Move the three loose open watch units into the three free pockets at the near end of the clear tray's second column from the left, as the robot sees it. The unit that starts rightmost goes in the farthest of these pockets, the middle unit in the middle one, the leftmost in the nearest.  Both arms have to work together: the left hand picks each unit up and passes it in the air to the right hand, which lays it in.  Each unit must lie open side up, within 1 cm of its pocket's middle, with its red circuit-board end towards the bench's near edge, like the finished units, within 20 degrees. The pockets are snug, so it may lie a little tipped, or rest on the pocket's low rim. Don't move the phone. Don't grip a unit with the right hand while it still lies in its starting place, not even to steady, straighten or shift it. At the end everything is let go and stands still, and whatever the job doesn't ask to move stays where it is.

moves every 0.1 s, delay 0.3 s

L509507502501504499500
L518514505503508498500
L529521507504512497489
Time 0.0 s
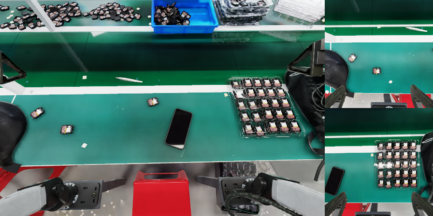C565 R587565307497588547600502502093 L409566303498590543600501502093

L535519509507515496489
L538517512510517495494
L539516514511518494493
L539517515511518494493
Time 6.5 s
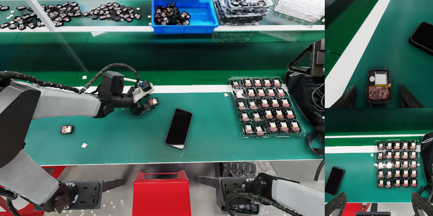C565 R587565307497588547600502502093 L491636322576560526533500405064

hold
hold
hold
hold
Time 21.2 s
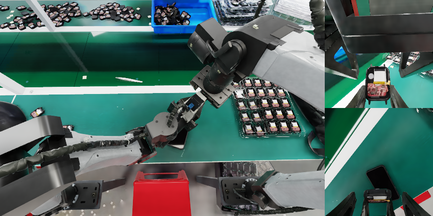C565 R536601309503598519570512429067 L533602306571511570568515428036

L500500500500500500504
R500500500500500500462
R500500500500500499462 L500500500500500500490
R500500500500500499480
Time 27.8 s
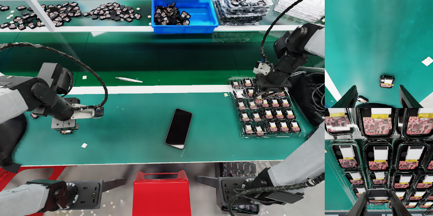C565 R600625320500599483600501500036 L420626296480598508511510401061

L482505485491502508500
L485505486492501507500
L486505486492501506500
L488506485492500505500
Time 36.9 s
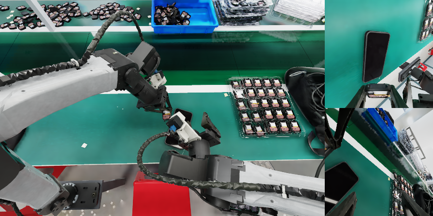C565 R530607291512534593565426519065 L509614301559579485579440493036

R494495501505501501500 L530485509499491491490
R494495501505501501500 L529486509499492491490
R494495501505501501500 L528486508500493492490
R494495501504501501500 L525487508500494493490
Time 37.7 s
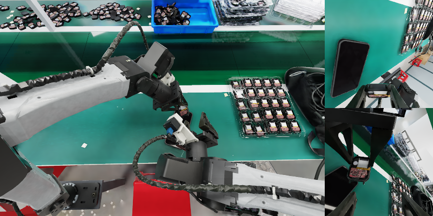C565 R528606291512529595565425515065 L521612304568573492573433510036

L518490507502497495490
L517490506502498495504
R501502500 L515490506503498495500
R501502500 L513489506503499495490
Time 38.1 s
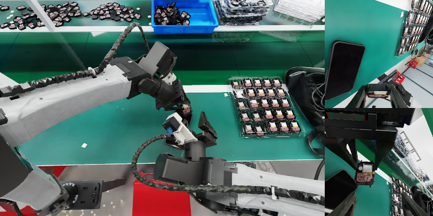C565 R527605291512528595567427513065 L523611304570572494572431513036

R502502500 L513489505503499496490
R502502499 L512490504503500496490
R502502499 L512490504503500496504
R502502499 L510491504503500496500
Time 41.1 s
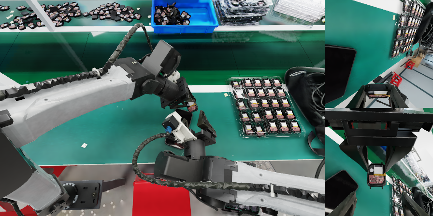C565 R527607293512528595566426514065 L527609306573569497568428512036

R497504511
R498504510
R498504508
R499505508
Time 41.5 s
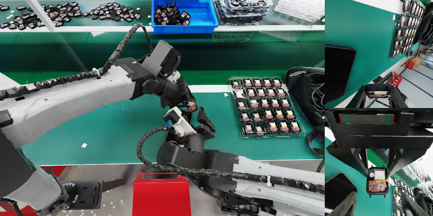C565 R528608297512529595567427514065 L527609306573569497568428512036

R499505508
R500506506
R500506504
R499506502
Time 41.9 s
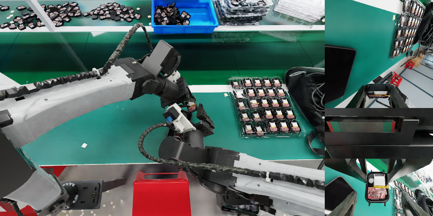C565 R527608300511529595567427514065 L527609306573569497568428512036

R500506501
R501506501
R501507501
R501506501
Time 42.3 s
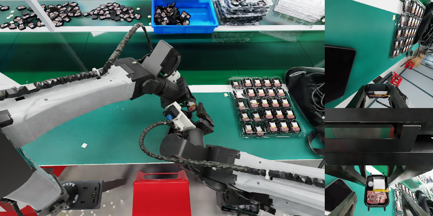C565 R527608301510529595567428514065 L527609306573569497568428512036

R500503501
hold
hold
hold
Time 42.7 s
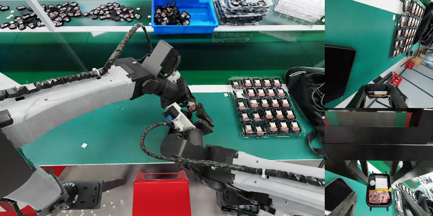C565 R527610301511529595566427515065 L527609306573569497568428512036

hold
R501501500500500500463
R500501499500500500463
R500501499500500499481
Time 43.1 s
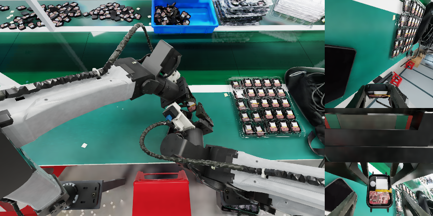C565 R527609301510529595567427515065 L527609306573569497568428512036

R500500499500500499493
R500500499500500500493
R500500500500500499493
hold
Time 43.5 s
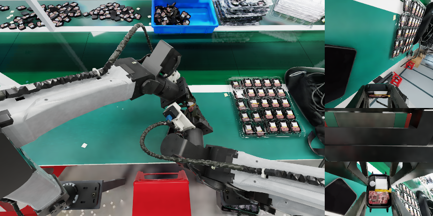C565 R527610301510529595567427515036 L527609306572569497569428513036

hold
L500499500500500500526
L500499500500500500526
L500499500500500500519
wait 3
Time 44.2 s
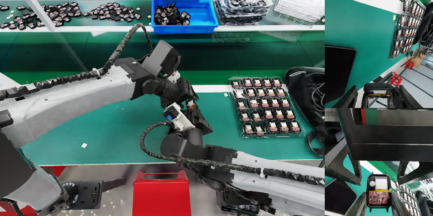C565 R527610301511529595566427515036 L527609306572569497569428513061

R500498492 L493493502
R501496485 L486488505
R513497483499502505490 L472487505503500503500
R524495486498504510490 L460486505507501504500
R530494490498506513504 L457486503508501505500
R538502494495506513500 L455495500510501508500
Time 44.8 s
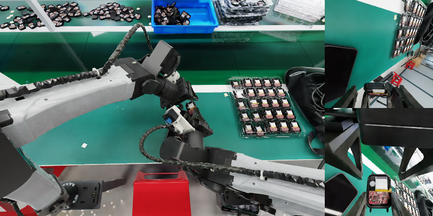C565 R528612298510531595564425518036 L525609306571570497570429513061

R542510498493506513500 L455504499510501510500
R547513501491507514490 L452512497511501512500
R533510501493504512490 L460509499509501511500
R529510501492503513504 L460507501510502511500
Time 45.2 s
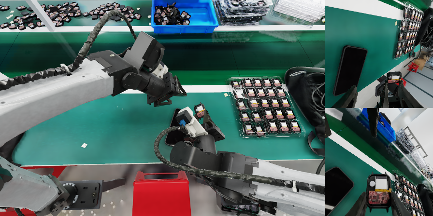C565 R537609296511533594572433515036 L514605308569572503572431508061

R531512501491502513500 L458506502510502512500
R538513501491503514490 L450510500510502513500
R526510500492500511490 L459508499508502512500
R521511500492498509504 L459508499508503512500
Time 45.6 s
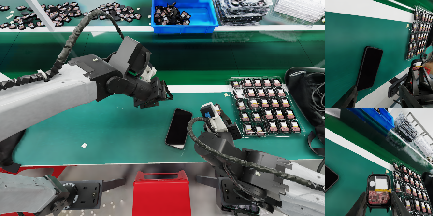C565 R552612297515542589583445512036 L501608307561578509579438501061

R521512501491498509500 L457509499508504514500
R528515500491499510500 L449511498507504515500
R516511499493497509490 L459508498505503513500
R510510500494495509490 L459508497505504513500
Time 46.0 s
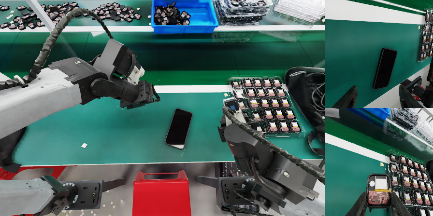C565 R562613298516548586589455509036 L491610308554583514584446496061

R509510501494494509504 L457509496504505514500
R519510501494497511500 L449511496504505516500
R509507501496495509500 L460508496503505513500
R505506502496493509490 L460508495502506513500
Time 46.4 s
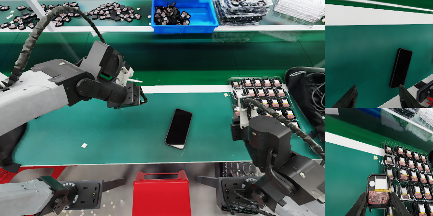C565 R572615299516555582593464507036 L480612308545587518589455491061

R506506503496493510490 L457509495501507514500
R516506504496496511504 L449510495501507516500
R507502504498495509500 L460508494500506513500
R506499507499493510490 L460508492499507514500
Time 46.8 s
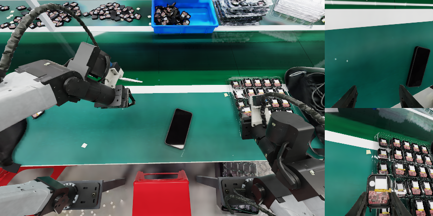C565 R580618299514560579596471504036 L468614309536591520593466487061

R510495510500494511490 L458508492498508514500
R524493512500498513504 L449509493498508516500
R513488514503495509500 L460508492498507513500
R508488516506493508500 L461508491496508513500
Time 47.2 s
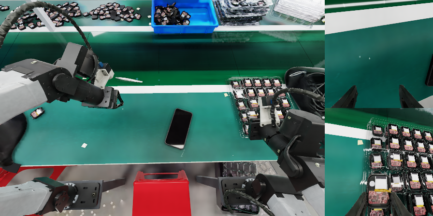C565 R588623297512568572598480502036 L457616309527594520596477482061

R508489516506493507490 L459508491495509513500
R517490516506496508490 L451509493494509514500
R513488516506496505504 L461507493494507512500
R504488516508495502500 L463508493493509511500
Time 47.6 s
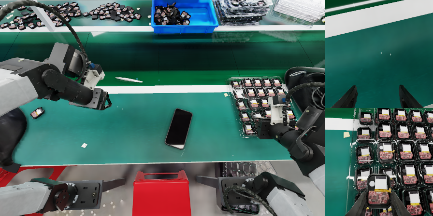C565 R596626297507575566600491499036 L445618310517597519597488478061

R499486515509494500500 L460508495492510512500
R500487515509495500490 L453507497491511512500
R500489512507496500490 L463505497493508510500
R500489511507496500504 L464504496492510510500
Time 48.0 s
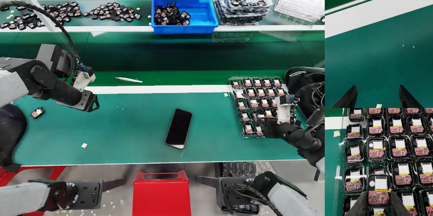C565 R600628298504577564600497498036 L433620309508599515596497473061

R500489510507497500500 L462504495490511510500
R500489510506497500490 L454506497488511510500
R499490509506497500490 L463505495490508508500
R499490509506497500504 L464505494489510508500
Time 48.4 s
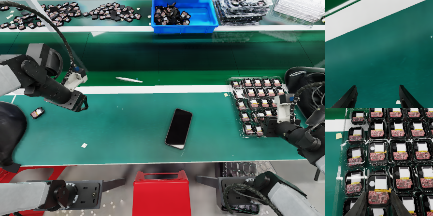C565 R600628299502576565600497499036 L421621310499599511594505466061

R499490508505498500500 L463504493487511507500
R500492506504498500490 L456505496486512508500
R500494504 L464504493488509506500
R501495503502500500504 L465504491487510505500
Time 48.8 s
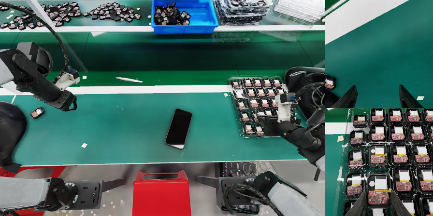C565 R600627300501574567600498501036 L409623311492600504591509460061

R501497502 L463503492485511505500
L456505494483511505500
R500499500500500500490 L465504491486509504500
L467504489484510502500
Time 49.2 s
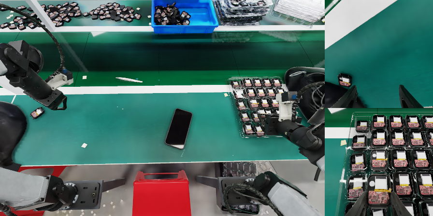C565 R600625301500572569600498502036 L398624312486599497587511452061

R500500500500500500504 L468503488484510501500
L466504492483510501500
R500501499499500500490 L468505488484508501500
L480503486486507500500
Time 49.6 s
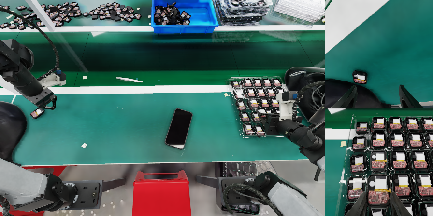C565 R600625301500572570600498502036 L386626314481598490582510444061

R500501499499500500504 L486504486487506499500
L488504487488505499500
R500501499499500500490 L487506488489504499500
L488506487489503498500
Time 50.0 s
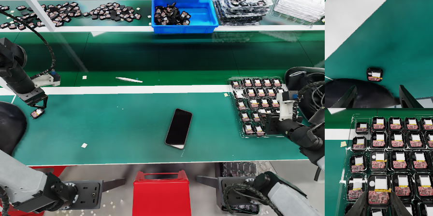C565 R600625301500572570600498502036 L377627315478596483579507439061

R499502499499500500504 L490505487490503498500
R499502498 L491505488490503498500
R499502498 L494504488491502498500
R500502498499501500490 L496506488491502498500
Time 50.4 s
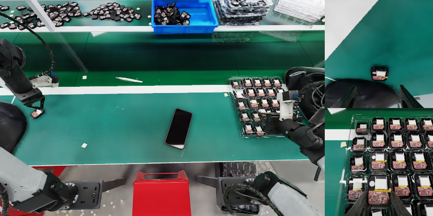C565 R600625301500571570600498502036 L373628315477595479577505436061

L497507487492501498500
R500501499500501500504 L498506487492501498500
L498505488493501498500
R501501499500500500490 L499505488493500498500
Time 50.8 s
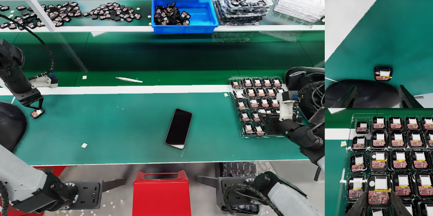C565 R600625301500572570600498502036 L371629315476594478575504434061

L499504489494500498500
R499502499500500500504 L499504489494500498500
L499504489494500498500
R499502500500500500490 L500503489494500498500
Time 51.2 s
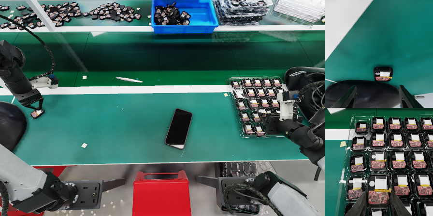C565 R600625301501572570600497502036 L371630315476594477575503434061

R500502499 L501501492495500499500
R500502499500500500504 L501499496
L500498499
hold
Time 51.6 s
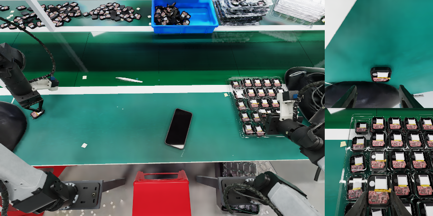C565 R600625301501572570600497502036 L371631313477594473575499434061

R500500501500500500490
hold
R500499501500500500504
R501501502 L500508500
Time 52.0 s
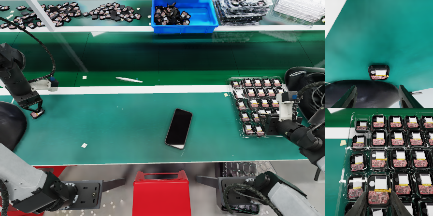C565 R600625301500572569600498502036 L371631312477593471575498434061

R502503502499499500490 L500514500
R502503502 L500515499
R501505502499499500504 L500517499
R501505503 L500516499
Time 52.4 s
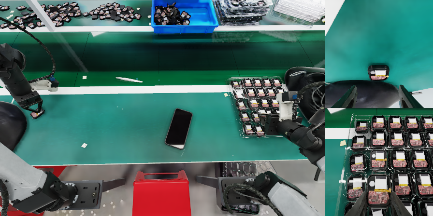C565 R600625301501572569600497502036 L371631312477593471575498434061

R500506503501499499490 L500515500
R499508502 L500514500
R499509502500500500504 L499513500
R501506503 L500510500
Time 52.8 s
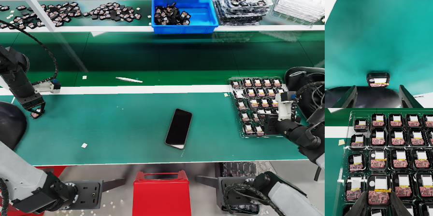C565 R601627301500572569600498502036 L371635311478593471575497434061

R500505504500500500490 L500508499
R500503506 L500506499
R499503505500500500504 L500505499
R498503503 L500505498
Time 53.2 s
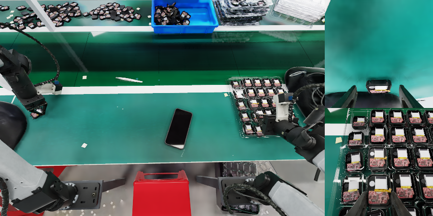C565 R601629302501572569600497502036 L371637312477593471575497434061

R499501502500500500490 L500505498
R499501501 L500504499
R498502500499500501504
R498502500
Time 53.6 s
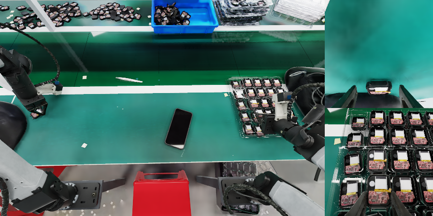C565 R601630303501572569600497502036 L371638312477593471575498434061

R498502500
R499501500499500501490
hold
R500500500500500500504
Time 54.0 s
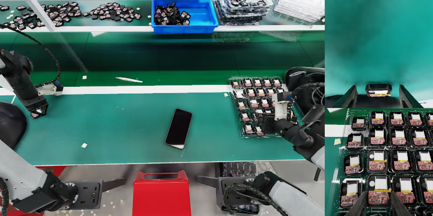C565 R601630303501572569600497502036 L371638312477593472575498434061

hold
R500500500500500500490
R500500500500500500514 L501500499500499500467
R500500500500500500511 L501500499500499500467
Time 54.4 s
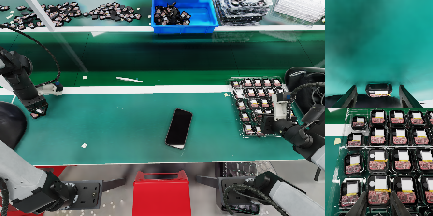C565 R601630303501572569600497502036 L371638312477593472575498434061

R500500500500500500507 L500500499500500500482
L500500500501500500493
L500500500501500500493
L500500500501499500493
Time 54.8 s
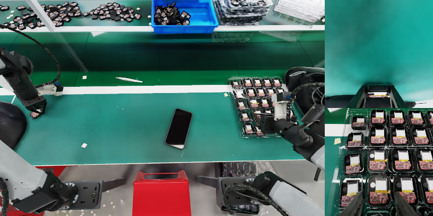C565 R601630303501572569600497502047 L371639311477593471575498434036

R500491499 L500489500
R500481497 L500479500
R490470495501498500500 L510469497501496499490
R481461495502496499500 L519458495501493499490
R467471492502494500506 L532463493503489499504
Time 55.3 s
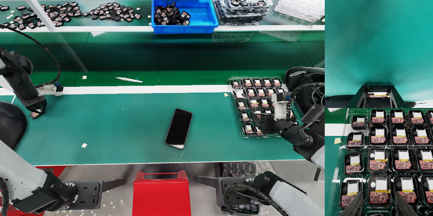C565 R600630303500573569600498502046 L371638311477593471575498434036

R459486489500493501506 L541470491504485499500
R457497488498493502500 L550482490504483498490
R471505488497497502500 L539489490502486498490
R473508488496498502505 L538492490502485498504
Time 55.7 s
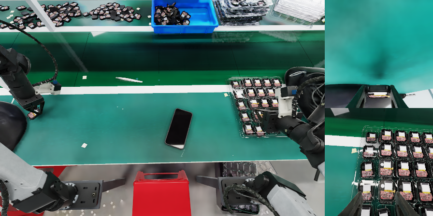C565 R594618303498568573599494509050 L375632309479593468579497439036

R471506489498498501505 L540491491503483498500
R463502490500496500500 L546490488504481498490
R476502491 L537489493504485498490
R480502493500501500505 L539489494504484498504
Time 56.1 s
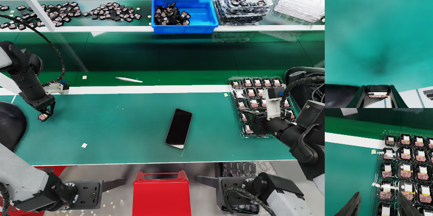C565 R579616300489567573598495519056 L388632305485593465587495450036

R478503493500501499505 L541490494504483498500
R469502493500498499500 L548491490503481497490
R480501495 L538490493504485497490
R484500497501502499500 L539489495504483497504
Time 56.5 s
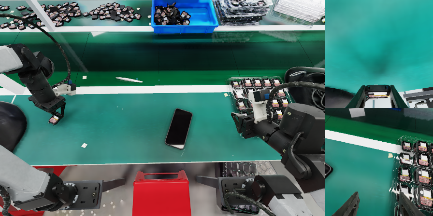C565 R569615299484565574596494526059 L398632303490593465592495460036

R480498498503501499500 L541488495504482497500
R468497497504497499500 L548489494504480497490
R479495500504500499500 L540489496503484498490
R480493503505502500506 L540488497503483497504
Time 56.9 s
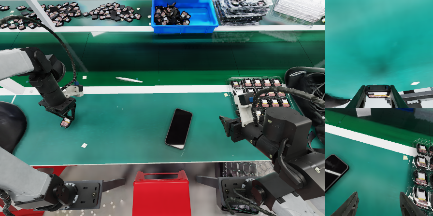C565 R559615296479565573594494533060 L409632300496594465596494473036

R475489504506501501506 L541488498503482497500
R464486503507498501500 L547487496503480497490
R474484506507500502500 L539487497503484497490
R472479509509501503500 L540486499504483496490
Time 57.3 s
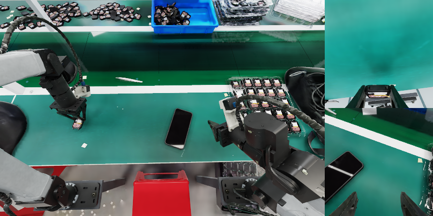C565 R548617293475566571591492540064 L421631298501594465599493486036

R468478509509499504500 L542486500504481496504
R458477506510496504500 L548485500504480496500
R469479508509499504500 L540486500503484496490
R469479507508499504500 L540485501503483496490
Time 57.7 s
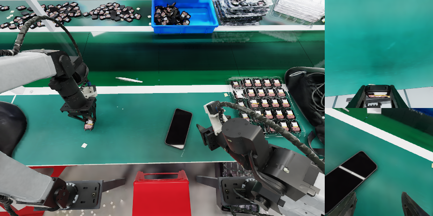C565 R538618291472566570588489546065 L432630297507594467600493500036

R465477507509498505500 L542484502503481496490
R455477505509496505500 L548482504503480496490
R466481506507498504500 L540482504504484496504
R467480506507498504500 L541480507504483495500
